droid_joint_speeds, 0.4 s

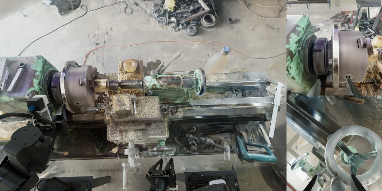R joints 98 113 60 -84 48 -79, 98 -110 1012, 81 -37 -47, 1 79 -61, 44. L joints -27 42 50 -33 -25 -10, 268 256 1227, 93 1 -38, 0 -100 -1, 35. Camera 70 -24 1766, 39 -1 -92, -4 -100 -1

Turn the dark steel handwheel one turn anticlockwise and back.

[0.00, -0.01, -0.04, 0.01, -0.01, 0.00, 0.90, 0.00, 0.00, 0.00, 0.00, 0.00, 0.00, 0.61]
